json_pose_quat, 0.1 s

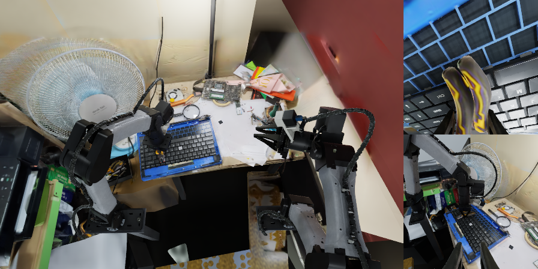R 194 -178 293, 34 93 -17, 94 -34 -1, 22. L 276 162 17, -2 1 -100, -24 -97 -1, 37. Camera -122 -22 888, 47 1 -88, -1 -100 -2
{"right": {"position": [0.194, -0.178, 0.293], "rotation": [0.371, -0.628, -0.438, -0.526], "gripper": 0.022}, "left": {"position": [0.276, 0.162, 0.017], "rotation": [0.004, -0.993, 0.121, 0.010], "gripper": 0.037}}

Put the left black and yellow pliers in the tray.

{"right": {"rotation": [0.371, -0.628, -0.437, -0.526]}, "left": {"position": [0.277, 0.178, 0.049], "rotation": [0.007, -0.987, 0.159, 0.001], "gripper": 0.026}}
